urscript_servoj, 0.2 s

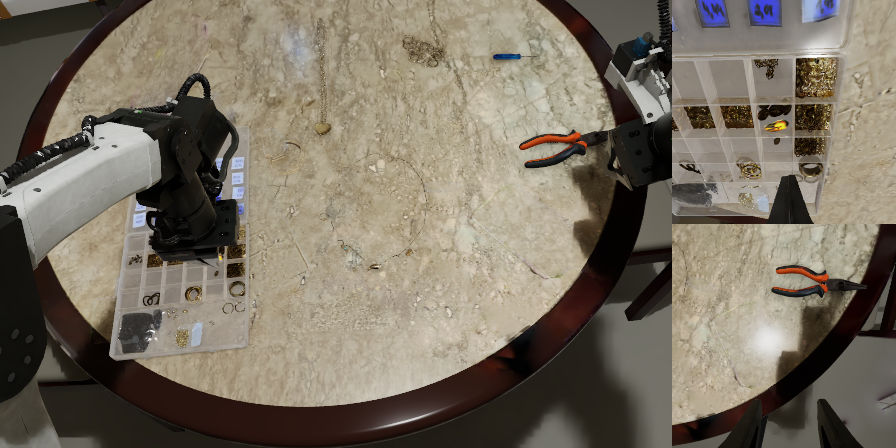R joints 0 102 88 -53 -8 -18, 420 -287 167, 39 14 -91, 34 -94 0, 40. L joints -13 114 83 -61 0 -20, 349 226 54, -4 0 -100, 11 -99 0, 0. Camera 10 -17 727, 50 10 -86, 5 -99 -9
servoj([-0.0025, 1.7785, 1.5273, -0.9190, -0.1411, -0.3211]) # right
rq_move(146) # right
servoj([-0.2354, 1.9928, 1.4433, -1.0617, 0.0067, -0.3448]) # left
rq_move(255) # left

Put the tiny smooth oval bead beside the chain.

servoj([-0.2084, 1.9607, 1.4141, -1.0436, 0.0082, -0.3163]) # left
